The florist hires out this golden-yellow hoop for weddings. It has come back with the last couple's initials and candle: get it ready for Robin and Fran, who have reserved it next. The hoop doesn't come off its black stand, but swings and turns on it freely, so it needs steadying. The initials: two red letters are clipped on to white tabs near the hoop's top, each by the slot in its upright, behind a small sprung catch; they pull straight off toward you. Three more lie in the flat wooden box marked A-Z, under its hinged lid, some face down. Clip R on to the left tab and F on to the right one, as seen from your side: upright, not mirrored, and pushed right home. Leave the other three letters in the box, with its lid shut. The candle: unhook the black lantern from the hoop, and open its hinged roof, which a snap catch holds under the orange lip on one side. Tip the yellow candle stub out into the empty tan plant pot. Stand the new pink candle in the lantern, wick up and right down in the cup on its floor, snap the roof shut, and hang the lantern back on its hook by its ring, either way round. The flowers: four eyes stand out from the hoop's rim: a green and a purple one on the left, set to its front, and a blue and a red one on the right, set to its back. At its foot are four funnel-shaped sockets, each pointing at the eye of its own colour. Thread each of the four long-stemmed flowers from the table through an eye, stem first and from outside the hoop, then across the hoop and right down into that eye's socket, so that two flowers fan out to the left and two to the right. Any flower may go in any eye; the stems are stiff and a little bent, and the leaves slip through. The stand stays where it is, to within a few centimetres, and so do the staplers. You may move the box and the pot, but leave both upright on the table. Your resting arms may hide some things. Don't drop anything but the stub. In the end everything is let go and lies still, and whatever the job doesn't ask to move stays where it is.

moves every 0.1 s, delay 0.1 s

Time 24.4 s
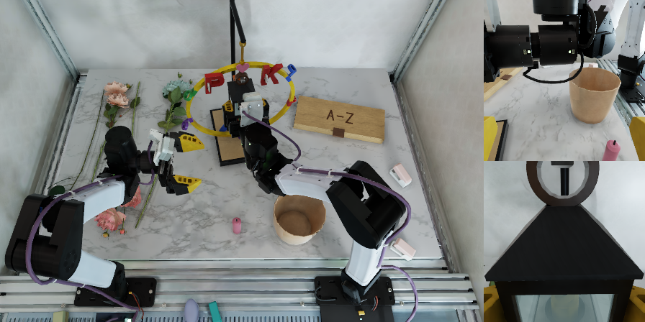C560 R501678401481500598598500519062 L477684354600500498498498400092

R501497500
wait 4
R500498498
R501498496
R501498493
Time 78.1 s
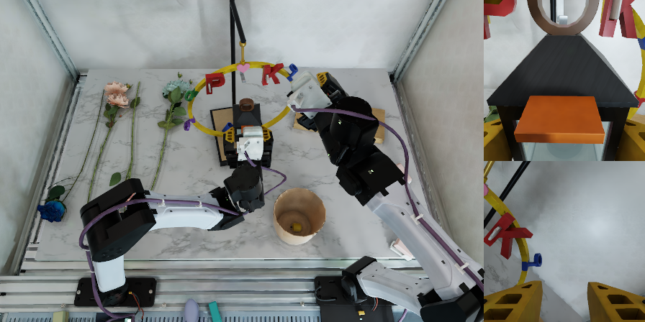C560 R539639381484509598568429517032 L504674376492495600600497508061

R552553544498523475505 L502522533494491511490
R549558539495519475507 L493526535493494513490
R547559535493516475505 L492525537494495511490
R544563530490512476500 L499525526494498510490
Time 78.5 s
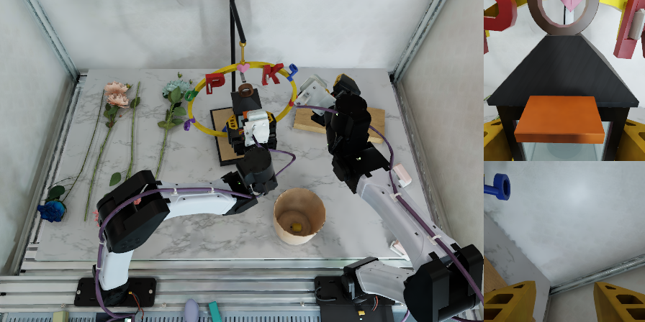C560 R554654393506514599553416509040 L504672383481495598598496519061

R542567526488509476500 L507527515494501510490
R537573521486505478500 L512527508494503510490
R531578518484501479500 L512526506495504509490
R522582513482495483500 L513526506495504509490
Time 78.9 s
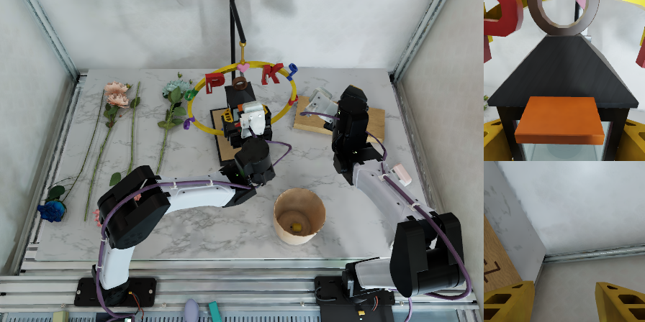C560 R570678402522527594531407520042 L500672388476495597597497524061

R515584509481491485500 L513525506495504509490
R511587502480490490500 L512522505495504508490
R509589497479491493500 L508514503496503506490
R505563495485494496500 L504505502498502502490
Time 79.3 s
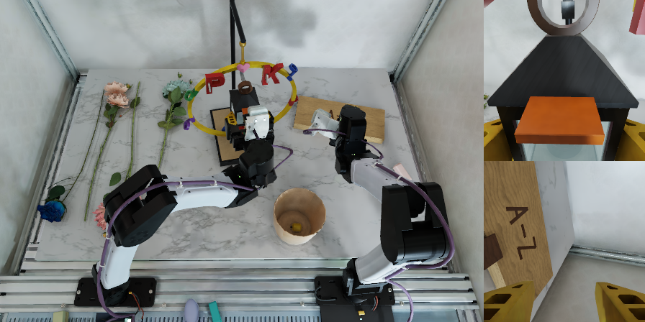C560 R576705404522544587516411542042 L503678389478498598597505522061

R501535496492496497500
R498515500500498499500
R499514502503499500500 L499498500
R500521500 L498498500
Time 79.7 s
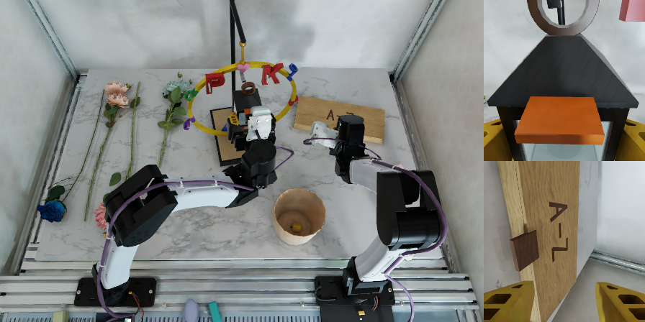C560 R577714404519551584512414549042 L504679390480499598598507520061

R501529498 L498498500
R501533495497501499500 L498498500
R502534493496501499500 L498498500
R502527493497501499500 L498498500
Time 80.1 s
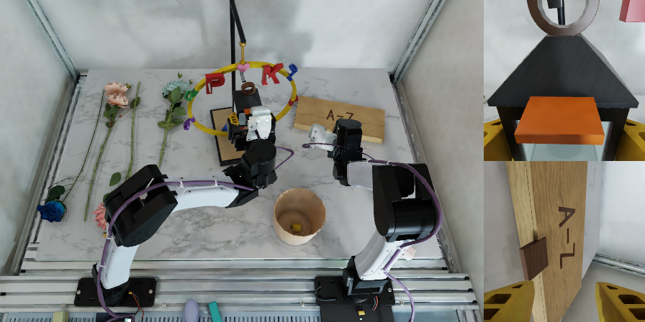C560 R577719404518550585512414549042 L504679390480499598598506520061

R502520494 L498499500
R502514495 L498499500
R502512495 L498498500
R502514494 L498499500
